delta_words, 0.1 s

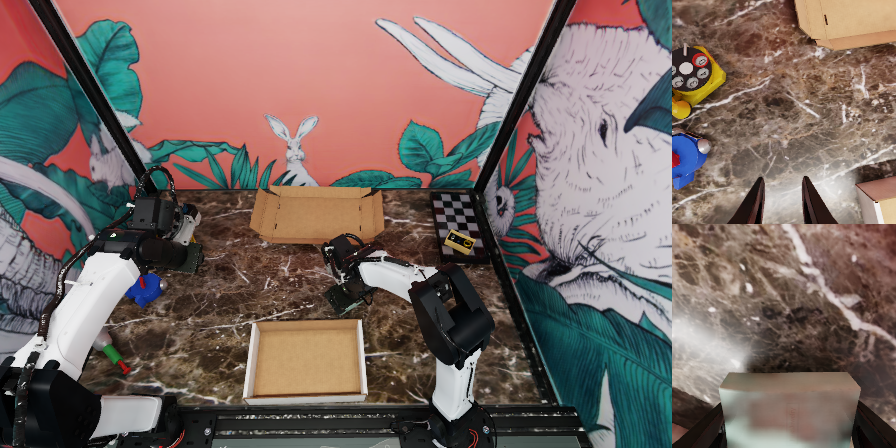R 37 845 434, -8 98 17, 82 -3 57, 79. L -331 675 453, 8 87 49, 99 0 -16, 29. Camera 870, 0 77 64, 100 0 0

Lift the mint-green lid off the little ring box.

R left 1 down 18 near 6 tipnear 2 ccw 1 tipleft 1 close 10 L right 0 open 1
